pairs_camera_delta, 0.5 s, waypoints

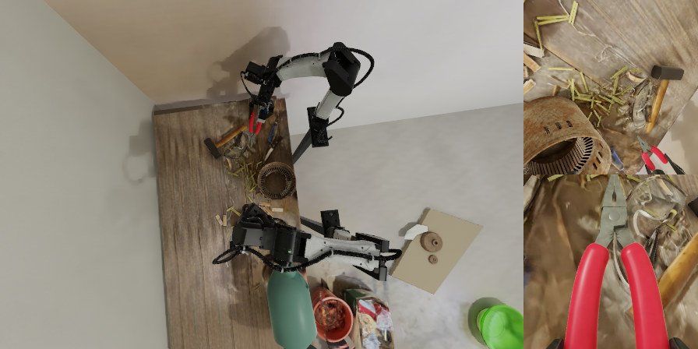R -23 -255 901, -33 67 66, -94 -19 -27, 60. L -41 125 676, -39 -23 89, -65 -62 -44, 43. Camera 960, 0 -14 -99

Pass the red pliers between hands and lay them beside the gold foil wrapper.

R: position x=+2 y=+101 z=-120 rotation rx=+10.4 ry=-7.3 rz=+22.2 grip=-42 | L: rotation rx=+0.0 ry=+0.0 rz=+0.1 grip=+1
